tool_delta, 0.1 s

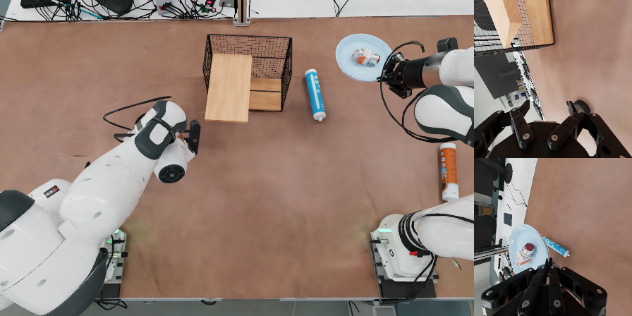R 430 727 523, -25 83 49, 38 55 -74, 4. L -260 907 501, -22 56 79, -19 77 -60, 89. Camera 1038, -1 94 35, 100 1 0

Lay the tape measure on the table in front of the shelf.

R500500500500500500496 L482514507473497500500
